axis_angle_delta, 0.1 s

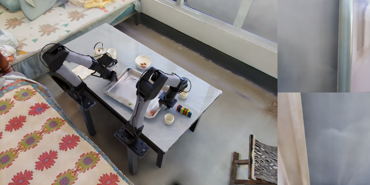R 298 -219 22, -13 20 -97, 12 -97 -22, 35. L 251 176 26, 49 -15 -86, 15 -95 26, 36. Camera -387 -638 1106, 47 43 -77, 68 -74 0

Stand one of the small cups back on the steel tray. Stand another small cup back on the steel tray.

right position: -0.4 1.3 0.6; rotation: 0.95 0.31 0.00 3.6; gripper: 3.6
left position: -0.3 -0.5 0.4; rotation: -0.60 0.15 -0.79 1.7; gripper: 3.6
